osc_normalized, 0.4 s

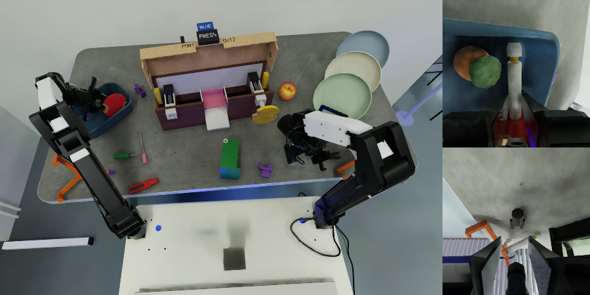R 217 -344 58, 4 -69 -72, 100 5 1, 33. L 490 453 53, 42 -55 -72, 59 -44 68, 16. Camera -150 31 819, 47 -1 -88, -5 -100 -1

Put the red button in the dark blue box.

[0.000, 0.000, 0.000, 0.000, 0.000, 0.000, 0.23, 0.001, 0.000, 0.006, 0.003, -0.006, -0.001, 0.25]
